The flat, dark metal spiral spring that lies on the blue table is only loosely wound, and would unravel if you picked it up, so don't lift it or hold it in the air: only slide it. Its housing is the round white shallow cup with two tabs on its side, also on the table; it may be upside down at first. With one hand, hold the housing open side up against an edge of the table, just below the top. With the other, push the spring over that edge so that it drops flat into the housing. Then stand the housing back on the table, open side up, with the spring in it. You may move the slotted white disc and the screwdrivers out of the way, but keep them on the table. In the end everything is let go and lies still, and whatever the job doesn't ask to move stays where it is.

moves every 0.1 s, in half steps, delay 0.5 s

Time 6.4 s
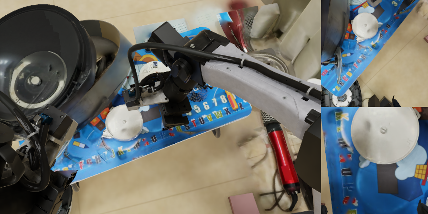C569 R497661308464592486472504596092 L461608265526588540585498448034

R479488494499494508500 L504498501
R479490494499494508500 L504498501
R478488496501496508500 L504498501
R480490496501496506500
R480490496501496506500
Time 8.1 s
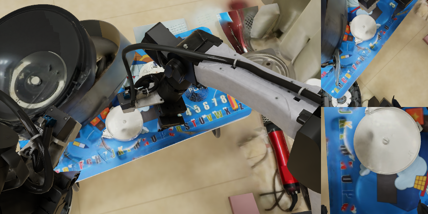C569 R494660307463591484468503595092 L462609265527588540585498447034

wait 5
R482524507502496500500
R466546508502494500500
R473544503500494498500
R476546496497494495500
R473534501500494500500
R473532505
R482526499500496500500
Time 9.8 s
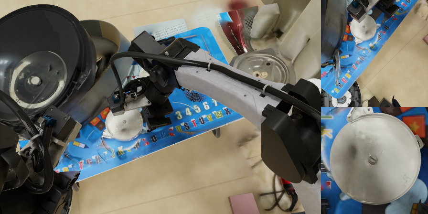C569 R486671309462591482464503593092 L462609265527588540585498447034

R490508488
R488508488
R486510487
R491508492
R495506495
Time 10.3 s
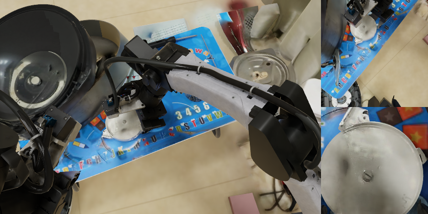C569 R482674309462591482462502592092 L462609265527588540585498447034

hold
hold
hold
R500502498500504498495
R500502498500504498495
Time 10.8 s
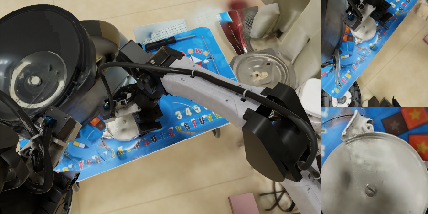C569 R480675307463591481460503592092 L462609265527588540585498447034

R502502498500504498491
R504502499498502498495
R504502499498502498495
R504502499500502498495
R504502499500502498506
R507502497
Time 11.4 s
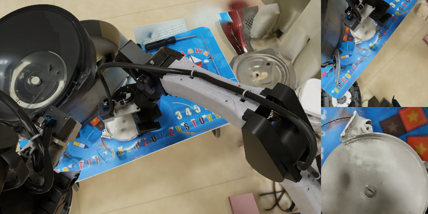C569 R479675307462591481461502592091 L462609265527588540585498447034

R507502497
R507502497
R507502495
R507502495
R507502495
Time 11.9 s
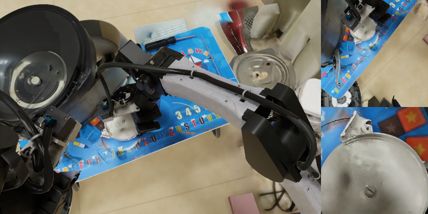C569 R479675307462591482461502592091 L462609265527588540585498447034

R507502495
R507502495
R507502497
R509502497
R507502497
R516490491
R523476484
R535462476
R537446474
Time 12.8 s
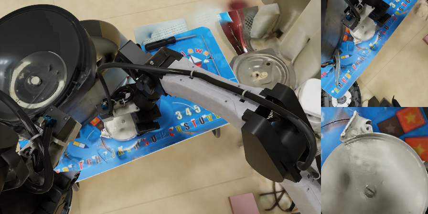C569 R479675307462591482462502592091 L462609265527588540585498447034

R546428472 L518500503498492487500
R552412471 L533502508497484473500
R552414481499510508500 L545506508492476464500
R548424492494518511500 L548508503487472457500
R541444499483528515500 L553508501486470453500
R539456509476538518500 L551508501484470450500
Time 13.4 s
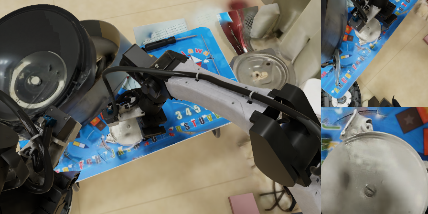C569 R484674303464591480462506592090 L463608265527587541585498447034

R534456512472542521500 L548510503484470450500
R533452508471542523500 L546510504484472452500
R528448505471540525500 L546512506484472452500
R528446503471540525500 L543512508484472452500
R526448503471540527500 L541516507483472450500
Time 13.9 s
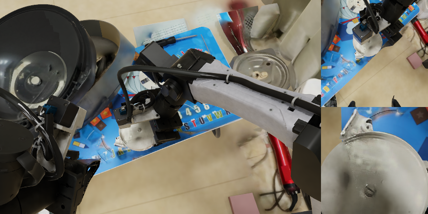C569 R492665299460589479469509595090 L471609269539579546589479461034

R528448503469540527500 L539516509483472450500
R528448501469538527500 L537518511482474452500
R528448501469536527500 L534518514484474452500
R526448501469534527500 L532520516484474452500
R526450501469534527500 L527522519484474454500
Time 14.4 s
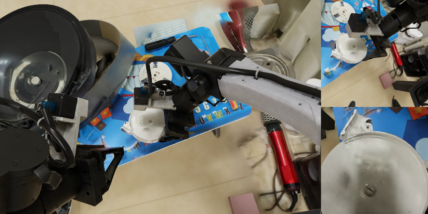C569 R498662301445580478493522597090 L481611273553566553584450477034

R527450499469534527500 L524524523484474454500
R527450497468532529500 L522526526486472455500
R527450497466532529500 L519532530483472456500
R527452497466530529500 L516538533483470458500
R527454495465528526500 L516540537483470458500
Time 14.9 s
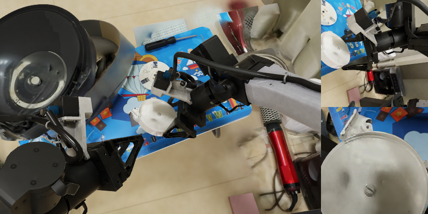C569 R502658302429568481512538592090 L490613278563548561565425491034

R529454495465528526500 L513542539483472458500
R529454495465526526500 L510542545483472458500
R530454493465526526500 L508544544483472458500
R528456493465524526500 L508544544483474456500
R528460491463524526500 L506548546483474456500
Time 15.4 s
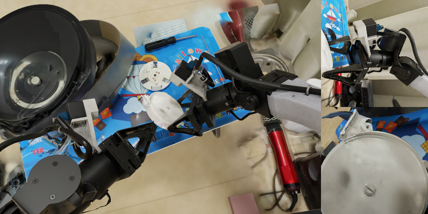C569 R506654302416553487523555580090 L496615284566527570537407500034

R528462493461524526500 L504550547481474458500
R528466493460522521500 L502550545483476460500
R523472494467516516500 L500540535485480471500
R521474496471512513500 L497536530486484475500
R521476498477512512500 L497526526490486478500
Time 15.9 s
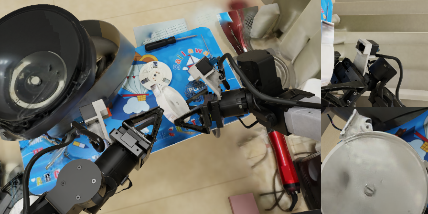C569 R510649302407536495525571566090 L501619292561508579505400506034

R520476500482510511500 L499524526491488480500
R518476499486510510500 L500524524493488482500
R518476501488510510500 L502516523495490485500
R520474502486512512500 L503510517496492489500
R522474502481514515500 L502502513499494494500
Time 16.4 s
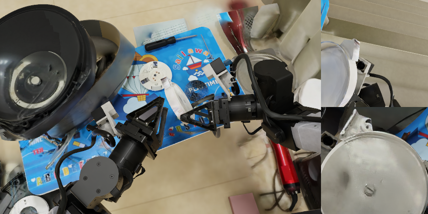C569 R512646301403525500522584550090 L502624299553500585482402511034

R522474500481514515500 L502494511
R518482501482510509500 L504494509
R516488503487508504500 L504496509
R513486506495506503500 L504496509
R513486506 L504496509
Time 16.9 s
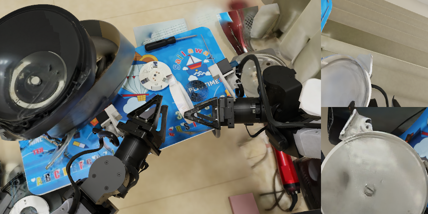C569 R514643301402518504518590540090 L502629302547498588470405513034

R513486506504504503500 L504496509
R513488506506504501500 L504496509
R513488506506504501500 L504492509
R513488506506504501500 L505490507
R513488506506504501500 L503492505
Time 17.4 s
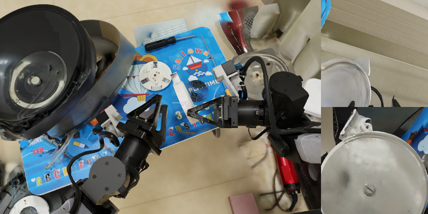C569 R514642300401515506516594531090 L502629302546497589469406513034

R511488504506504501500 L502496502
R511488504506504501500 L502496502
R511488504506504501500 L502496502
R511488504506504501500 L502496502
R511488504506504501500 L502496502
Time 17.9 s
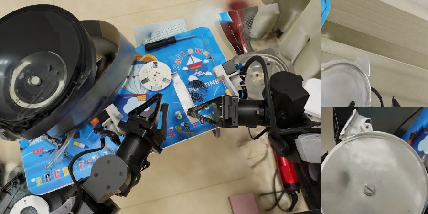C569 R515642300401514506516594530090 L502629303546497589469406513034

R509488506506504501500 L502496502
R507494505 L502496502
R504498503
hold
hold
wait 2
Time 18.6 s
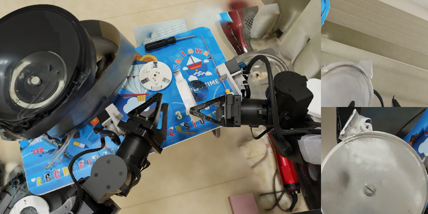C569 R516641301401514508515594531090 L502628303546497589469406512034

hold
L516504515495500495500
L528504527491500492500
L529506530490500490500
L527504521492500490500
L523504516493500493500
L522504514495500493500
L516504511495500495500
L515504509
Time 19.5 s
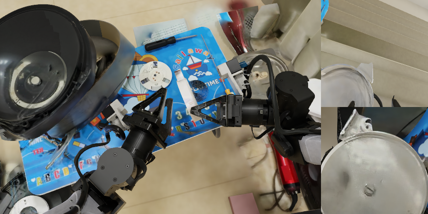C569 R516640301401513508515594532090 L504628306545497589467406513034

L515500507
L515500507
L515502507
L509504504
L506504501
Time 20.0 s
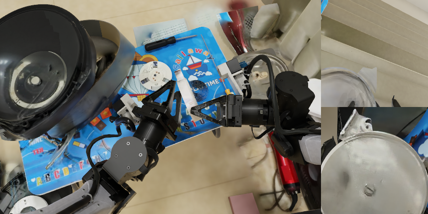C569 R516640301401513508515593532090 L509628310545498589463409516034

L502506498
L502504498
L502504498
L502504498
L502504498
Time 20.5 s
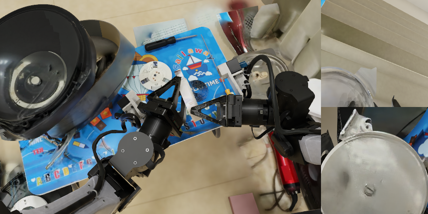C569 R516640301401513508515593532090 L512627312545498589462409517034

L502504498
hold
hold
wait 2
L500500500500500500466
L500502500500500500466
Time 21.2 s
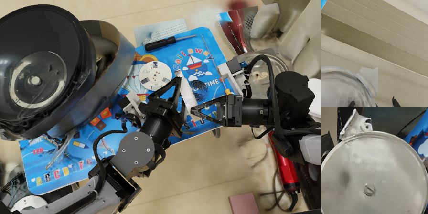C569 R516640301401513508515593532090 L512628312545498589462409517034

R500502500500500500506 L500498500502500500488
R499498504502500500506 L507500495502504500494
L505500495500504500493
R500498502502500500506 L505502497500504500493
L505502495
R498498502502500500506 L505502495
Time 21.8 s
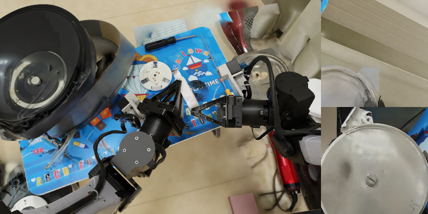C569 R516641300401514508515594531087 L511628312543499590462409517007

L505502495
L505502495
L505502495
L505502495
L505502495
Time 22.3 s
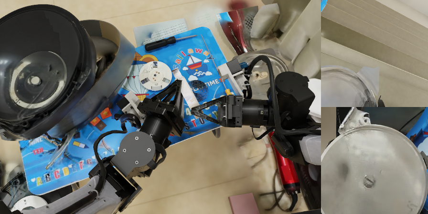C569 R516641301401514509516594531083 L511628312543498590462409517007

L505502497
L505502497
L505502497
L505502497
L505502497
L505502497
L505502497
L505502497
L505502497
L505502497
R500498502500500500514 L505502497
R500498502500500500510 L505502497
R500500502500500500506 L503502496
L493502503
L491502503
L491502503
L491502503
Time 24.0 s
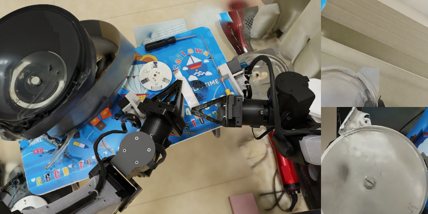C569 R516641301401514509516594532085 L512628312543498590462409517007

L491502503
R521500494 L483504505
R543498485 L475504506
R551498487501500496500 L473510501503500509493
R551502489499500494500 L472518495505502515493
R533502498502500488500 L480522486512504526493
R520498512505500485500 L490522478518508536494
R511486528511500482500 L497526471521510542493
R509480542518504481500 L502530466522512547494
R510484546520506479500 L506530465524514549493
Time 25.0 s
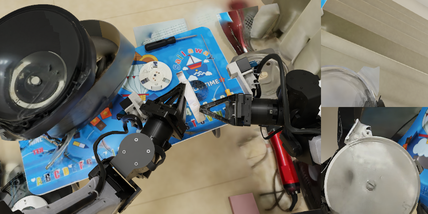C569 R521640302402515511517593531091 L513628311548499588463409519007

R510490548518508479500 L513528462526516549494
R509494550514508476500 L515526462526516549494
R509502550511508473500 L515526464526516549494
R509510552507508473500 L515530464525516551494
R509516550507508473500 L512528466525516551494
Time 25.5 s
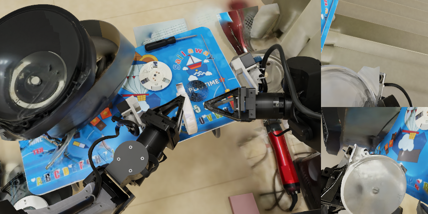C569 R525642304404527511529592526091 L513635306555503583483403515007

R505520550505508472500 L514526466525516551494
R504520547503508470500 L514520466528516550494
R504522547501508470500 L516512468530518546494
R500522547501508470500 L515508470530518546494
R494524544502506468500 L517504473531516544494
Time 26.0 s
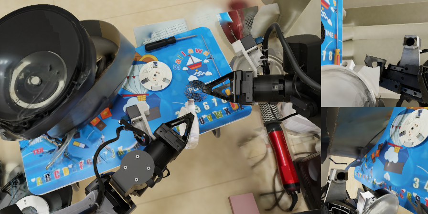C569 R526639314411542517545584530091 L519643297565512575516401502007

R495526542502506468500 L521496475533518542494
R495528542502506468500 L526486482535518541494
R495530542500508467500 L528480489536516539494
R492532543500508465500 L534472490538516537494
R492532543498508465500 L534474492536516537494
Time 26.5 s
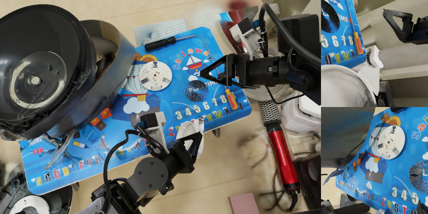C569 R528641324421557523562573529091 L523652289570527566546412487007

R492534543498506465500 L531476495538514539494
R492536543500506464500 L530478501538512539494
R491538541500506464500 L532480502538512539494
R489538541501508462500 L532486504538512539494
R489540541501508462500 L532494504537512541494
